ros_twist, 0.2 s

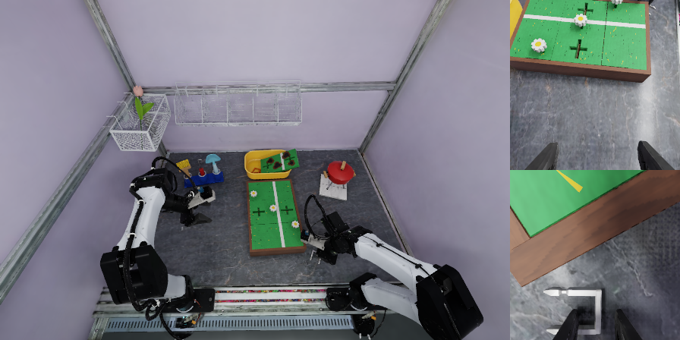R 162 -200 13, 12 24 -96, 90 -44 0, 27. L 249 226 199, 12 -69 -71, -99 -17 0, 64. Camera -118 54 877, 64 0 -77, -1 -100 -1

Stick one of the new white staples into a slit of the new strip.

right_twist: {linear: {x: 0.001, y: 0.001, z: 0.003}, angular: {x: -0.02, y: -0.02, z: 0.01}}
right_gripper: {position: 0.019}
left_twist: {linear: {x: 0.000, y: 0.000, z: 0.000}, angular: {x: 0.00, y: 0.00, z: 0.00}}
left_gripper: {position: 0.065}
